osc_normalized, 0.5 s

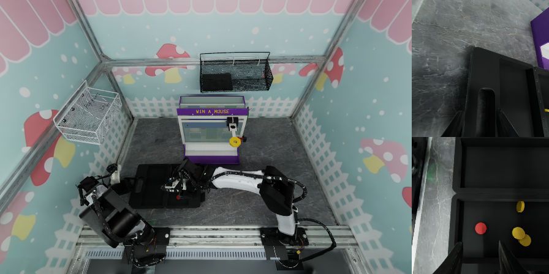R 172 160 84, -2 58 -81, 100 2 -1, 39. L 235 418 66, 71 -27 -65, 6 -90 43, 37. Camera -126 37 881, 62 1 -78, 0 -100 -1

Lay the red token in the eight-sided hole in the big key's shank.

[0.000, 0.000, 0.000, 0.000, 0.000, 0.000, 0.18, 0.000, 0.003, -0.003, 0.002, 0.005, 0.010, 0.22]
